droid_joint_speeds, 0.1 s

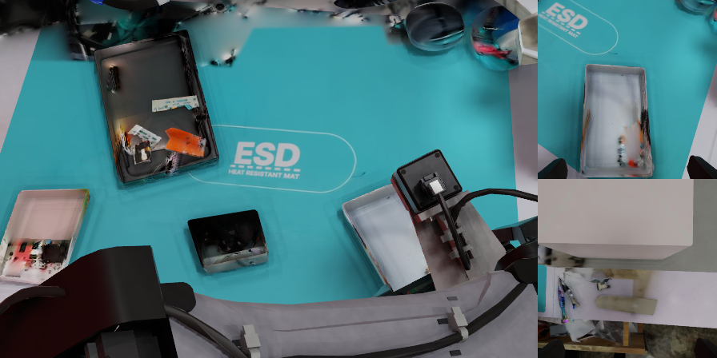R joints -14 77 98 -84 -7 -12, 276 -355 316, 46 2 -89, 0 -100 -2, 92. L joints -71 129 97 -59 -44 -101, 253 -51 63, 66 24 -71, 44 -89 11, 86. Camera -2 -6 703, 45 12 -88, 6 -99 -11

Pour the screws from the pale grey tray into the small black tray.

[0.00, 0.00, 0.00, 0.00, 0.00, 0.00, 0.00, 0.00, -0.39, -0.48, -0.13, 0.02, 0.01, 0.05]
